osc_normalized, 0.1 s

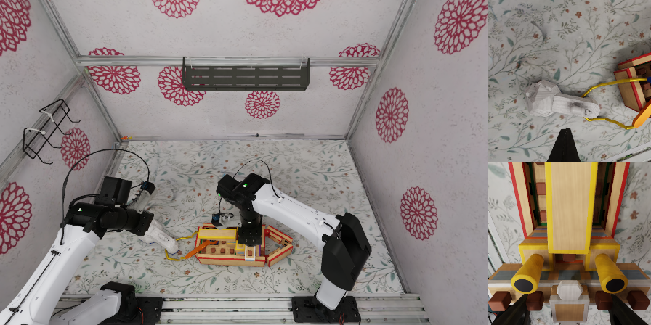R 194 -77 146, 0 -2 -100, 100 -6 0, 77. L 222 248 176, 40 -16 -90, -38 -92 0, 0. Camera -130 -65 890, 63 1 -77, 0 -100 -1

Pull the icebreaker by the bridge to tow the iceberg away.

[0.000, 0.005, 0.002, -0.007, -0.001, -0.003, 0.21, 0.000, 0.000, 0.000, 0.000, 0.000, 0.000, 1.00]
